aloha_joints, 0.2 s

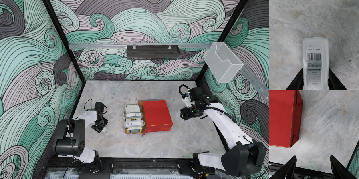R joints 8 76 68 -68 0 -8, 264 -266 182, 26 4 -96, 26 -97 3, 69. L joints -2 87 41 -38 -9 -61, 242 322 19, 9 14 -99, 86 -50 1, 44. Camera -122 68 884, 65 1 -76, 1 -100 0
[-0.032, 1.526, 0.709, -0.665, -0.153, -1.066, 0.48, 0.140, 1.325, 1.187, -1.180, 0.001, -0.134, 0.74]

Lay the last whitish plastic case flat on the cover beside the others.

[-0.032, 1.526, 0.709, -0.665, -0.153, -1.067, 0.40, 0.192, 1.455, 1.262, -1.173, 0.018, -0.469, 0.75]
